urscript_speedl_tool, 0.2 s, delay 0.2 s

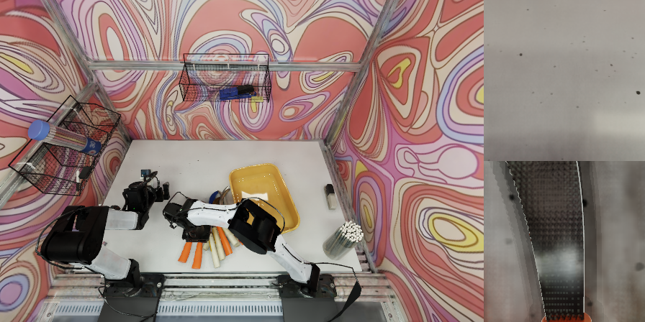R -167 870 306, 1 100 -2, 100 -1 -4, 32. L -378 798 524, -4 45 89, 100 0 4, 93. Camera 883, 0 77 64, 100 0 0

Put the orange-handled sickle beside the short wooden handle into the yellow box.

speedl(in_tool([0.003, -0.001, 0.005, -0.02, 0.05, -0.01]), a=5) # right
rq_move(255) # right
speedl(in_tool([0.000, 0.000, 0.000, 0.00, 0.00, 0.00]), a=5) # left
rq_move(0) # left
